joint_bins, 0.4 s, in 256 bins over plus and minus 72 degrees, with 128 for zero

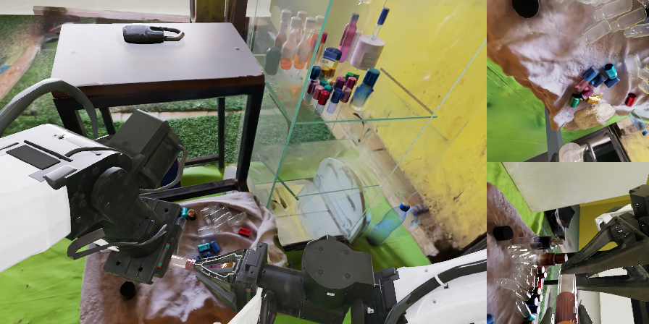R joints 65 90 26 51 5 -78, 185 65 149, 47 85 -21, 27 9 96, 15. L joints -37 81 64 -59 10 -100, 214 113 148, 10 -29 -95, 87 -43 22, 15. Camera 6 95 568, 66 -23 -71, -22 -97 12

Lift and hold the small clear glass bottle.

128 129 128 128 128 211 27 128 128 127 128 129 129 0
